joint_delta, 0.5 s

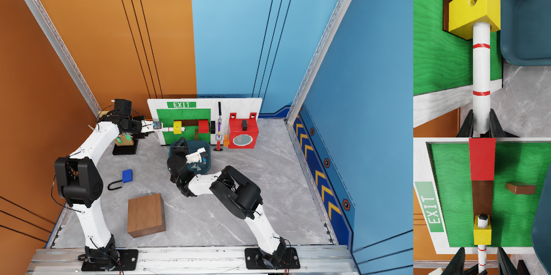R joints 53 124 74 51 56 91, 435 44 187, 100 -4 -1, -1 1 -100, 38. L joints -5 114 103 -42 25 84, 510 195 190, 50 -45 -74, -83 -2 -56, 18. Camera -123 -69 888, 64 0 -77, -1 -100 -1

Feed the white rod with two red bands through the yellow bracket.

R500500500500500500494 L462504504514476467494
